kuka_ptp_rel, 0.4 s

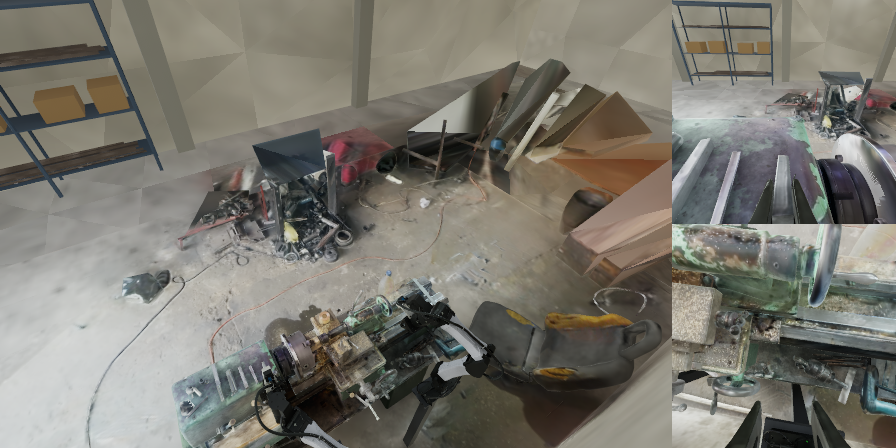R joints 21 67 92 -85 5 12, 223 -239 449, 48 11 -87, 15 -99 -4, 34. L joints 26 50 46 -1 29 2, 322 379 491, 100 -5 -7, -5 -100 1, 11. Camera -287 427 1765, 63 -38 -68, -51 -86 0

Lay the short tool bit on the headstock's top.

R: PTP_REL {A1 0.78, A2 -0.03, A3 -0.34, A4 -0.89, A5 3.16, A6 4.12}
R: GRIP(34.4)
L: PTP_REL {A1 -0.40, A2 -0.65, A3 -2.10, A4 0.89, A5 -0.86, A6 -0.05}
L: GRIP(0.0)
